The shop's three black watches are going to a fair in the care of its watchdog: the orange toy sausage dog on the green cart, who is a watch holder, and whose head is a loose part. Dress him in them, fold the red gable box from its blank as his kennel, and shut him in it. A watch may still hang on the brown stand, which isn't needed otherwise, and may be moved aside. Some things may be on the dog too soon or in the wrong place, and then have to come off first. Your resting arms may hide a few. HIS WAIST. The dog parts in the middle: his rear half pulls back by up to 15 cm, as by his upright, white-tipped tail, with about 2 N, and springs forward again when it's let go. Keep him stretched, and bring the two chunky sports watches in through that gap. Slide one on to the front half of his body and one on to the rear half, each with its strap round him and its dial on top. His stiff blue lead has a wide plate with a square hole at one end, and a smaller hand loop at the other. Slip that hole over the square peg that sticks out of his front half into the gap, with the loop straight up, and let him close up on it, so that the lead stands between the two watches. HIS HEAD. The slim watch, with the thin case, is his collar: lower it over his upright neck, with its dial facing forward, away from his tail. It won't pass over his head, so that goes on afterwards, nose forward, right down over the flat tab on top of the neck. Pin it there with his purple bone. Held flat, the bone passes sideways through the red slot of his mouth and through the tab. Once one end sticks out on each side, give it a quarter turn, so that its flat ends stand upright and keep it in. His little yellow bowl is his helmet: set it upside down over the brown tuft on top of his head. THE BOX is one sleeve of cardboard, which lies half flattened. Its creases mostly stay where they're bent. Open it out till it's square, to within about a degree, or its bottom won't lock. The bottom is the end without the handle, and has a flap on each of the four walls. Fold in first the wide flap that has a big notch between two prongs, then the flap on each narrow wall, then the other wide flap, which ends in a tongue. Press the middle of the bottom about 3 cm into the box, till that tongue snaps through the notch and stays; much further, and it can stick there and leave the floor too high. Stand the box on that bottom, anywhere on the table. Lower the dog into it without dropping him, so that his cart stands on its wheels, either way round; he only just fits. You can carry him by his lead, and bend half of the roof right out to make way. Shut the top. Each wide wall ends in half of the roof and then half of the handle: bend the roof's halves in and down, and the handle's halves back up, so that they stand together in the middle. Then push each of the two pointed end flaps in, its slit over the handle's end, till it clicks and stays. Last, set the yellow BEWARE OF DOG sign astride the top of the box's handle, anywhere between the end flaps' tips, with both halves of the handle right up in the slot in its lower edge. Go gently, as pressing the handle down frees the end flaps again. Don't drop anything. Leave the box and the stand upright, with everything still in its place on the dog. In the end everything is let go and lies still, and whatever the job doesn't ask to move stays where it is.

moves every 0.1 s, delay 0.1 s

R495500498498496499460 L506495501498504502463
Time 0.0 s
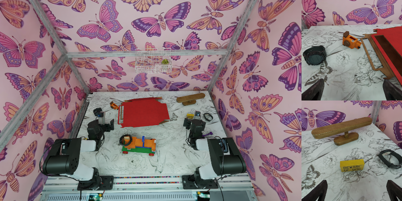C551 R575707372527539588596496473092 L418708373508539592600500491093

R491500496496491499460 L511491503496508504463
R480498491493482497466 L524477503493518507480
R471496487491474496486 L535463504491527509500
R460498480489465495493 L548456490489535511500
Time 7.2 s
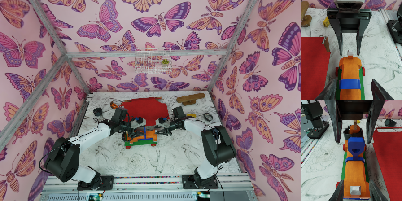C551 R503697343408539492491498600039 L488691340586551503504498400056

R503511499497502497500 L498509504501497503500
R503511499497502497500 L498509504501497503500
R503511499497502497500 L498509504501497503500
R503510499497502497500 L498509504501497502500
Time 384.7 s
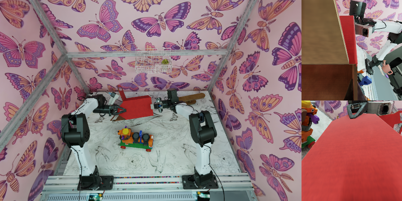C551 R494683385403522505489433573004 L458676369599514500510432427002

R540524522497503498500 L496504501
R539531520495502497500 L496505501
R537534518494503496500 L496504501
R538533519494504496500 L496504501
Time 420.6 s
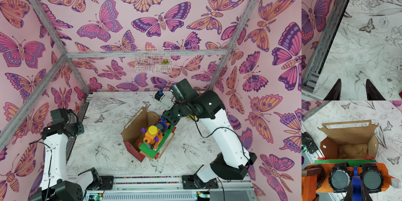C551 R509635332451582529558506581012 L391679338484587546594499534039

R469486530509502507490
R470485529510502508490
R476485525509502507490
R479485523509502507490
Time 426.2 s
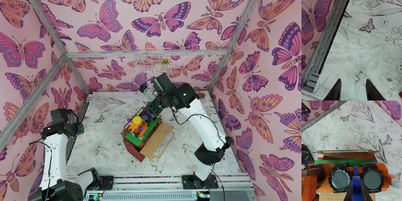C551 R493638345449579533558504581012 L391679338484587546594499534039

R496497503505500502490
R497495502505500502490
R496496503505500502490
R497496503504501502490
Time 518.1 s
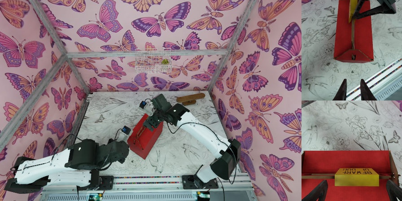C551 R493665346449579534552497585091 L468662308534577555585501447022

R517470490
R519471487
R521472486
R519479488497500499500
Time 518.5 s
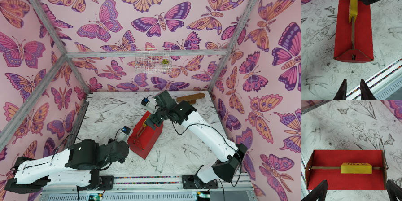C551 R497655343448577536552495585091 L468662308534577555585501447022

R516485489496500499500
R511494492496500499500
R506498495496500499500
R504500497497500499500
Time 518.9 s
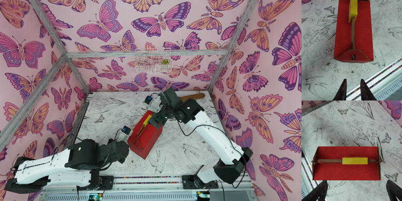C551 R500651341449578536552495585091 L468662308534577555585501447022

R502499498
R502499499
R501498499
R501498499
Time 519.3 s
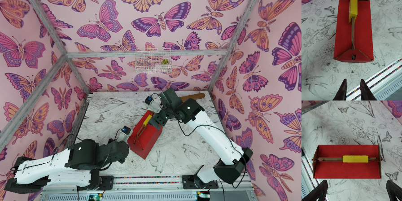C551 R501651341450579535552496585091 L468662308534577555585501447022

R501498500
R501498500
R501498500
R501498500
R501498500
R501498500
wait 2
R499502500
R499502500
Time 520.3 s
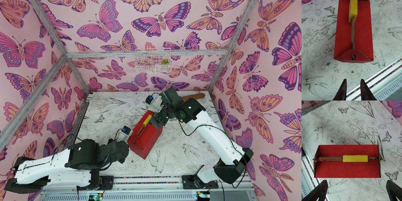C551 R501650341449579535552496585091 L468662308534577555585501447022

R499502500
R499502501
R499502501
R499502501
R499502501
R499502501
R499502501
R499502501
R508504503499503500500 L493501505500498500540
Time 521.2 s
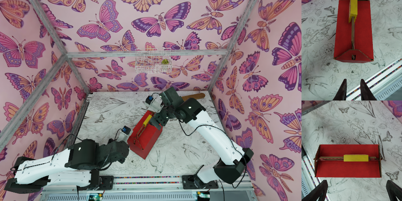C551 R501650340449579534552497585091 L468662308534577555585501447022

R516506504498507500500 L487503509499496501540
R536511506497515499500 L472506518498491502539
R552515505497521499500 L459511524496488504519
R570517505497529499500 L444516528494483505510
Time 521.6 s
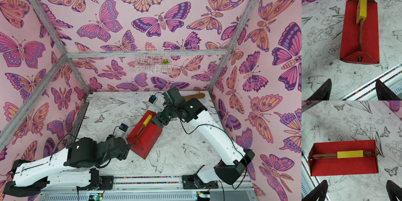C551 R510654343454581537561499579091 L462663314527577558590501456079

R579519506498535499500 L437519528492482506500
R581523506498538498500 L433522525490480505500
R581527507498539498500 L434523522489480504500
R580529506498539498500 L436524520489481502500
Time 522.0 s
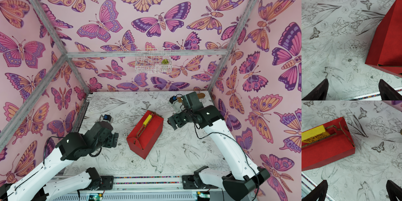C551 R536660344471583548586500552091 L438667325505581558599503487079

R581529506498539498500 L438523520490482500500
R580528502498539498500 L440520521493484497500
R580527500499539499500 L442517523496485496500
R575525496499536499500 L447516522498488495500
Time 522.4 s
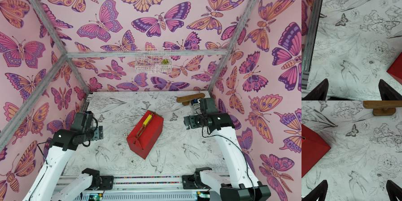C551 R563670344494586550599500511091 L413673331487586549598504519079

R571523494499534499500 L451514521500491495500
R559518494500528499500 L459511517502494496500
R550515493500523499500 L465507514504496497500
R536512494500517499500 L476505512504499498500
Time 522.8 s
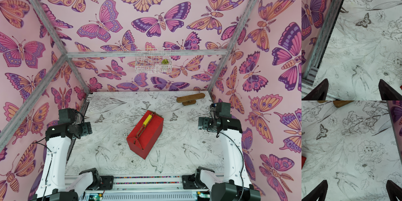C551 R584676341510587547598500478091 L395677335482588544594502535079

R527510496500513499500 L483505511503500498500
R515509498500508499500 L493504509502502498500
R509508499500505499500 L499503506502503498500
R505506499499503499500 L502502505502503498500
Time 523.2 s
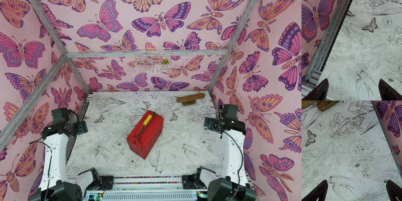C551 R590677340515587547595500469091 L390678337481588544593502536079

R504505499499503499500 L502501504502502498500
R504505499499503499500 L501501503502502498500
R504505499500503499500 L501502503502502498500
R504505499 L501502503502501498500
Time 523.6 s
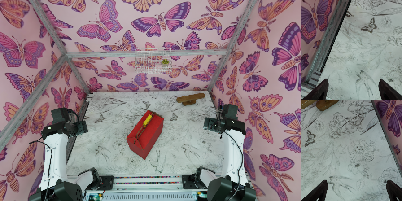C551 R590677340515587546595501469091 L390678337482588545593501536079

R504505499 L502502503
R504505499499503499500 L502502503
R503505499 L502502502
R503505498 L502502502
R503505498 L502502502
R503504498 L502502503
R503505498 L502502502
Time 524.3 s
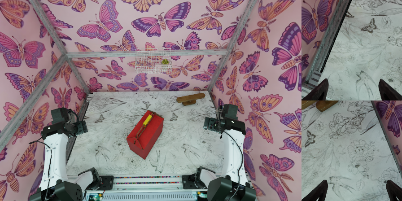C551 R590677341515587547595501469091 L390678337482587545593501536079

R503505498 L502502502
R503504498 L502502502
R503504498 L501501502
R503504498 L501501502
R503504498 L501501502
R503505498 L501501502
R502504499 L501501501
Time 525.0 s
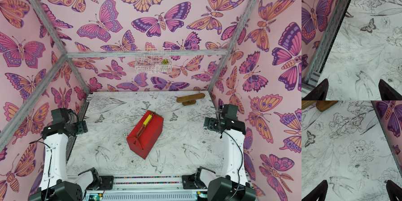C551 R590678340515587546595501468091 L391679338482587545594501535079

R502504499 L501501501
R501503500
R501503500
R501502500
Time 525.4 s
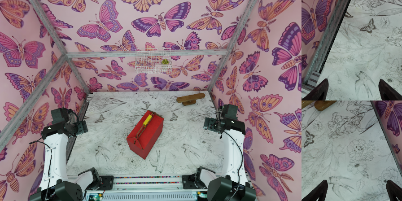C551 R590678340515588546595500468091 L391679338483587546594500535079

R501502500
R501502500
R501502500
R501502500
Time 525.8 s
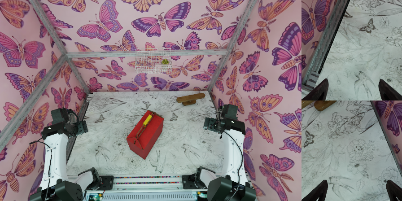C551 R590678340515588546595500467091 L391679338484587546594499535079

R501502500
R500502500
hold
hold
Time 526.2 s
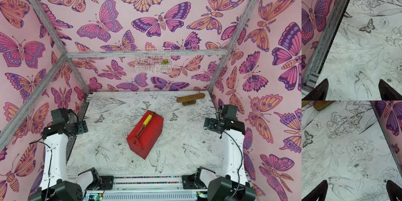C551 R591679340516588545594500467091 L391679338484587546594499535079

hold
hold
hold
hold
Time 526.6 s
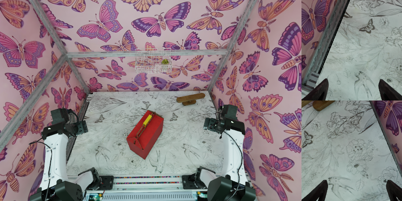C551 R591679340516588545594500467091 L391679338484587546594499535079

hold
hold
hold
hold
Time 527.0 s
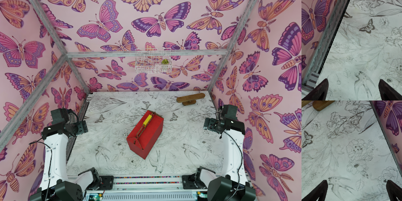C551 R591679340516588545594500467091 L391679338484587546594499535079

done
